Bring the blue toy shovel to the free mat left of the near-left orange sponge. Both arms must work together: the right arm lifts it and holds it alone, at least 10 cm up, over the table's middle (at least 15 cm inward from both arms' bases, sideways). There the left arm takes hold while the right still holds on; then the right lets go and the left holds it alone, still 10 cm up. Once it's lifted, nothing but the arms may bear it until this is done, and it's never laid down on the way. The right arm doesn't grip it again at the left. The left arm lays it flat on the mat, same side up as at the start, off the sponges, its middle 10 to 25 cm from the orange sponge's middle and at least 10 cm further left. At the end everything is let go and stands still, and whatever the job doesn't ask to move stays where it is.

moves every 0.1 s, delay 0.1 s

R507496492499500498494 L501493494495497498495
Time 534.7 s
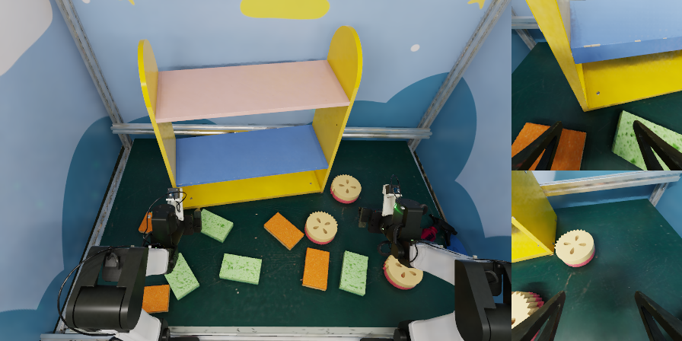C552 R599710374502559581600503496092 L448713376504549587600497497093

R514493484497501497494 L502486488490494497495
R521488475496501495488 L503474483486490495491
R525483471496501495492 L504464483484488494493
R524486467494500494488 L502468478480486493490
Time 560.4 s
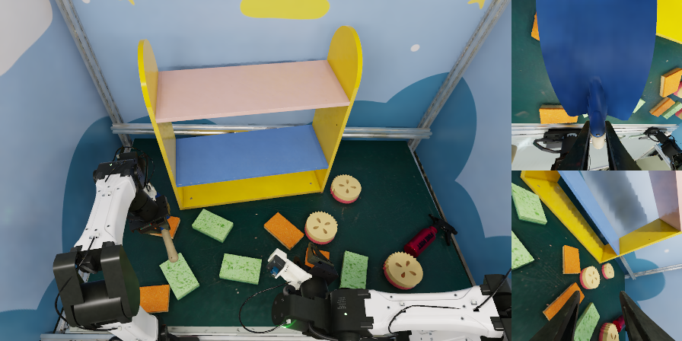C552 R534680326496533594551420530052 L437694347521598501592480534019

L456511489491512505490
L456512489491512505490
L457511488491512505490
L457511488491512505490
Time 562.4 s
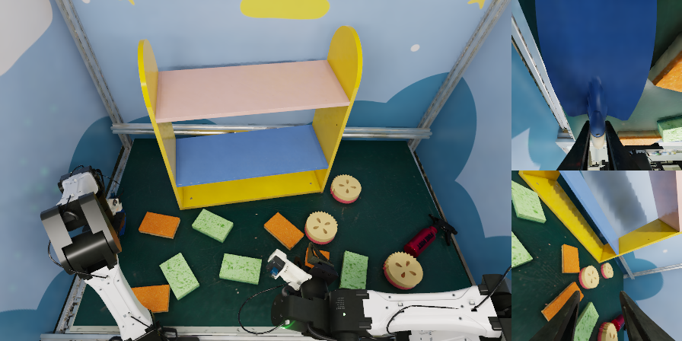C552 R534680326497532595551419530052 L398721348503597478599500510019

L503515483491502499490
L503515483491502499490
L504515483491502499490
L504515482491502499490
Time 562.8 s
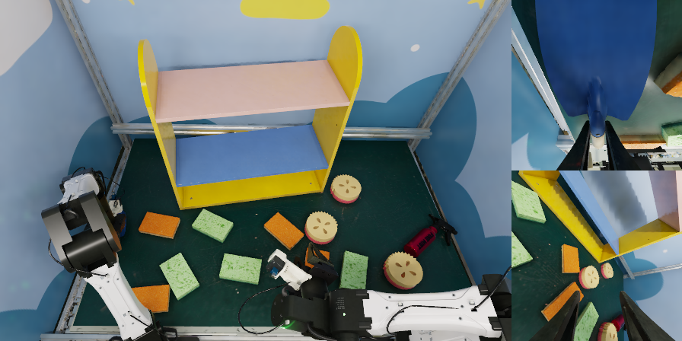C552 R534680326497532595551419530052 L397724349502597477600500510019

L504515482491502499490
L504514482491502499490
L504512482491502499490
L505510482491502498490
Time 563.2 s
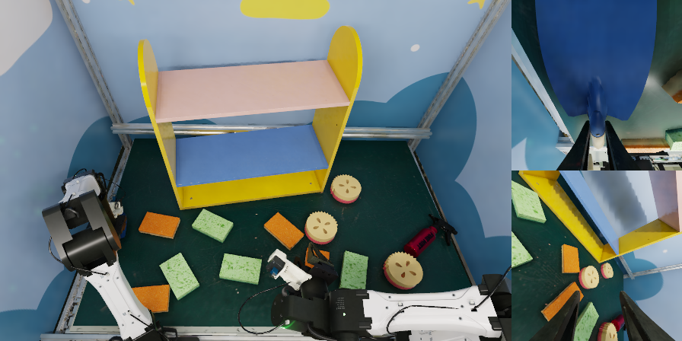C552 R533680326497532595551419530052 L396726349501597476600501510019

L505508482492502498490
L505508482492501498490
L505508482492501498490
L506508482492502498490
L506507484493501498490
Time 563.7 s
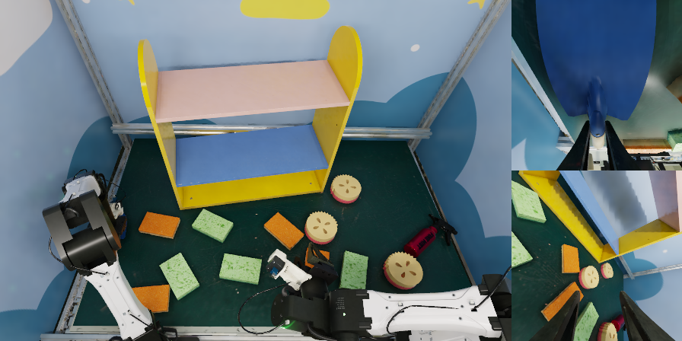C552 R533680326497532595551419530052 L397726347501597474600501509019

L504505489494501498490
L502503494497500499490
L502502497
L502502497
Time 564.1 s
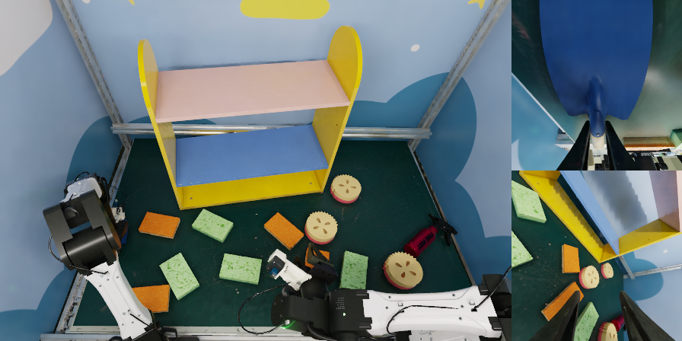C552 R533680326496533594551419530052 L397727345502596470600501508019

L501502497
L501502497
L501502498
L502501498499500499517
L501499498499500499517
L501490498502500499515
L500477501506500501500
L502461503513500501500
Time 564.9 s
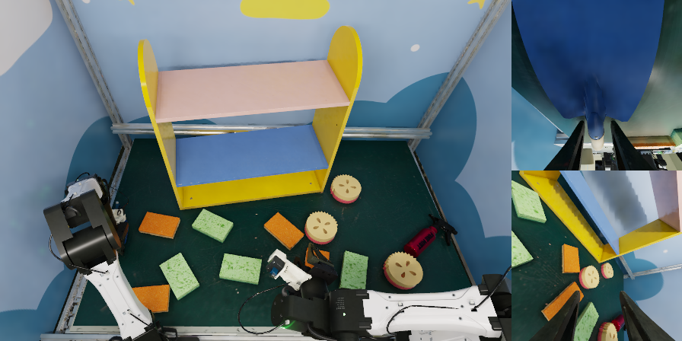C552 R533680326496533594551419530052 L398728343503595468600499507035

L503445505520500502500
L504435510526499503500
L505435512529499504500
L509445512528500502500
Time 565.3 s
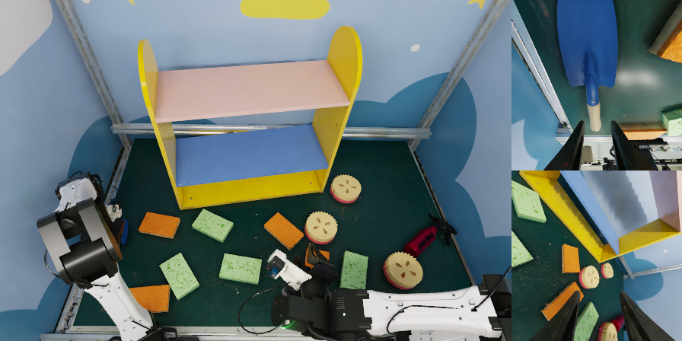C552 R533680326496533594551419530052 L400714342501599483600500508035

L510454511526500502500
L506462514523500502500
L503467515521500502500
L499474516517500502500
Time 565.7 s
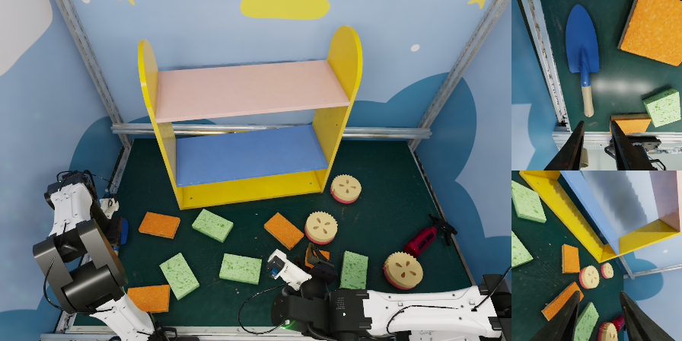C552 R533680326496533594551419530052 L404705341502600497600498508035

L497480515514500503500
L496482514512500503500
L496482514512500503500
L496482514512500503500
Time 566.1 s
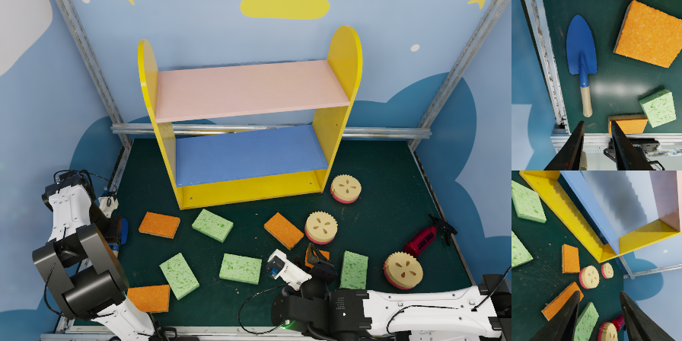C552 R533680326496533594551419530052 L404705342503600500600497508035

L496482513511500504500
L496484511510500504500
L497489508507500502500
L498495506503500501500
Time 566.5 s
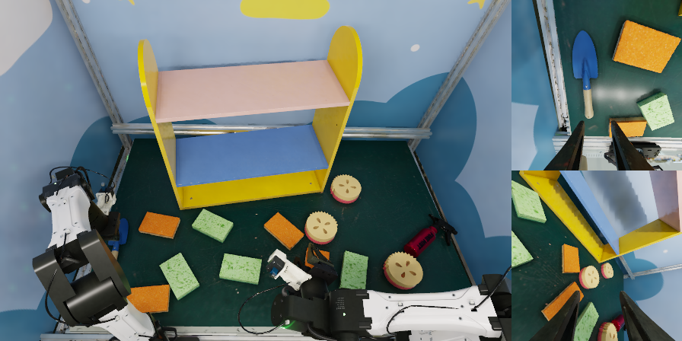C552 R533680326496533594551419530052 L403701344500600509600499508035

L498499503
L499500502
L499500502
L499500502
L499500502
L499500502
hold
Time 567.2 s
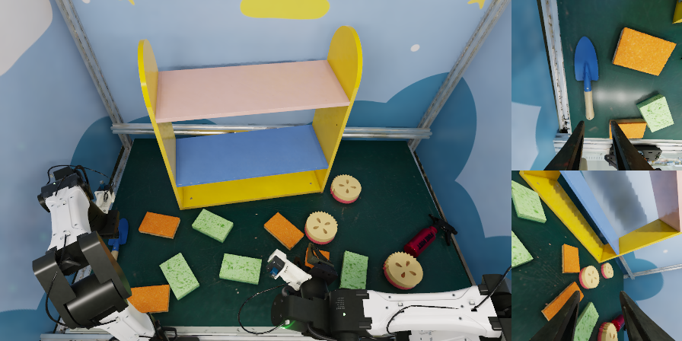C552 R533680326496533594551419530052 L403700345500599510600499508035

hold
L500502499
hold
hold
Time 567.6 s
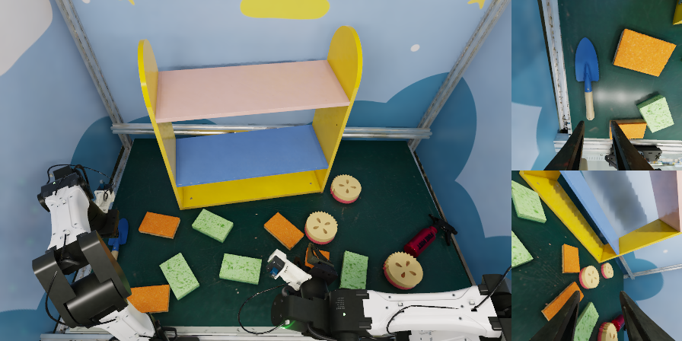C552 R533680326496533594551419530052 L403700345500599510600499508035

hold
hold
hold
hold
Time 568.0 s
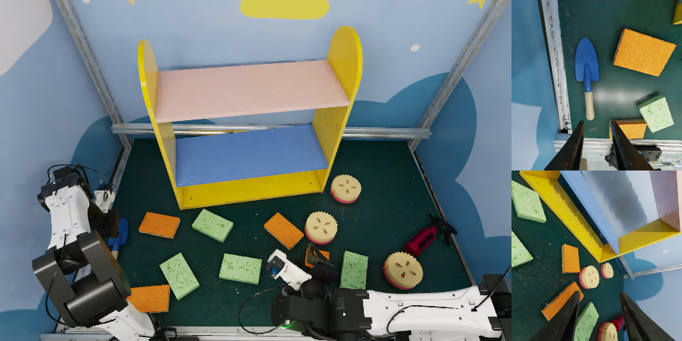C552 R533680326496533594551419530052 L403700345500599510600499508035

hold
hold
hold
hold
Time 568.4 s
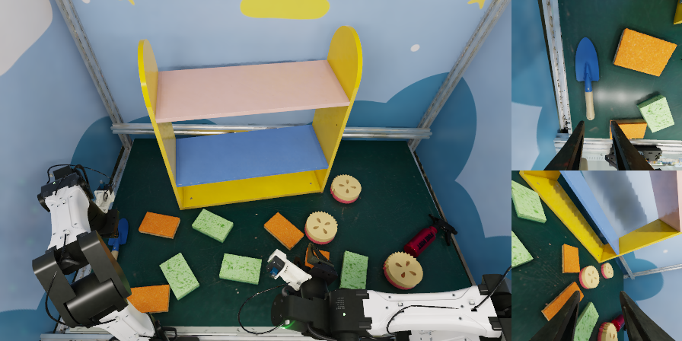C552 R533680326496533594551419530052 L403700345500600510600499508035

hold
hold
hold
hold
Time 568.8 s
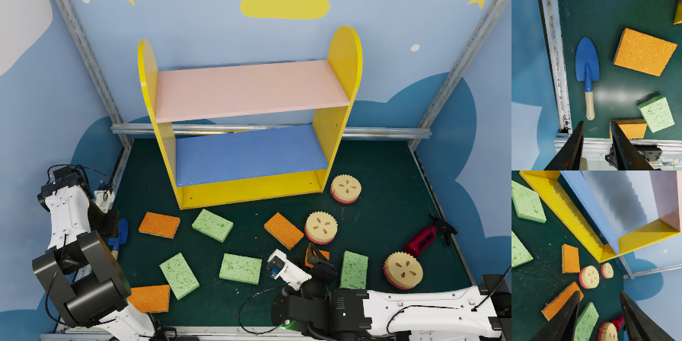C552 R533680326496533594551419530052 L403700345500600510600499508035

done
